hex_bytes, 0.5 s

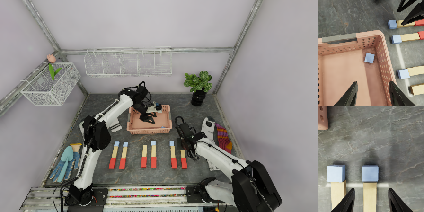R 147 741 302, 0 94 35, 100 0 1, 52. L -34 664 440, 60 78 -14, -15 -7 -99, 50. Camera 790, 0 77 64, 100 0 0

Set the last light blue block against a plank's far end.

7FC7FB8078078007FB7237D576B8F77AE8CF962787
